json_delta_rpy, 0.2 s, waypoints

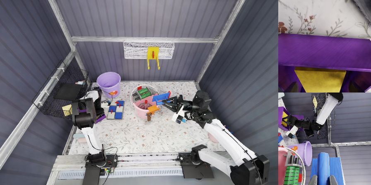R 225 -84 348, 19 98 -3, 8 1 100, 16. L 336 400 48, -11 25 -96, -77 -63 -8, 68. Camera -141 71 878, 64 -2 -76, -2 -100 1

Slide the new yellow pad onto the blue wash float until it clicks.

{"right": {"position": {"x": 0.0, "y": 0.0, "z": -0.1}, "grip": 0.00}, "left": {"position": {"x": 2.4, "y": 3.0, "z": -10.3}, "rotation": {"roll": 0.0, "pitch": -0.5, "yaw": 0.0}}}
